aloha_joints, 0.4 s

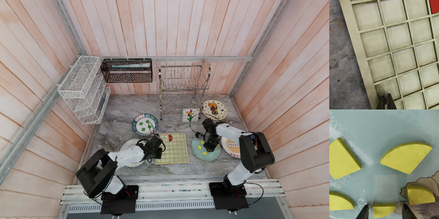R joints 14 95 54 -54 5 -34, 237 -259 19, -10 -10 -99, 75 -67 0, 37. L joints -44 83 36 -18 -2 -32, 219 97 17, 31 -27 -91, -24 -95 20, 3. Camera -107 68 892, 62 -3 -78, -3 -100 1
[-0.767, 1.454, 0.632, -0.313, -0.026, -0.561, 0.03, 0.242, 1.665, 0.937, -0.947, 0.079, -0.592, 0.40]

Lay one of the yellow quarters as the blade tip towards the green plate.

[-0.767, 1.477, 0.609, -0.369, -0.025, -0.562, 0.02, 0.241, 1.683, 0.934, -0.933, 0.078, -0.592, 0.16]
